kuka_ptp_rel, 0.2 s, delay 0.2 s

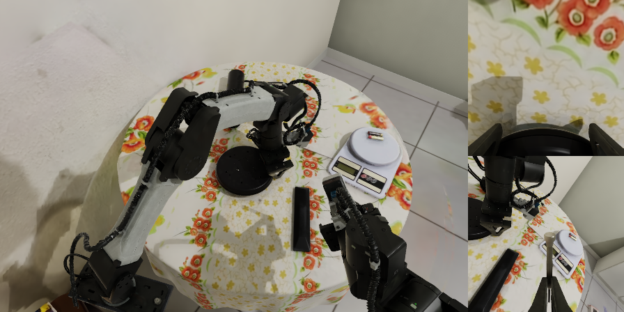R joints 51 38 20 -4 39 -17, 242 -138 189, 94 17 -29, 30 -82 49, 5. L joints -29 135 111 -59 2 26, 419 27 25, 9 -9 -99, -82 -57 -2, 93. Camera -113 -15 712, 60 17 -78, 27 -96 0

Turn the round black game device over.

R: GRIP(0.0)
L: PTP_REL {A1 -0.89, A2 -1.68, A3 -2.99, A4 -0.08, A5 -0.62, A6 4.42}
L: GRIP(93.3)
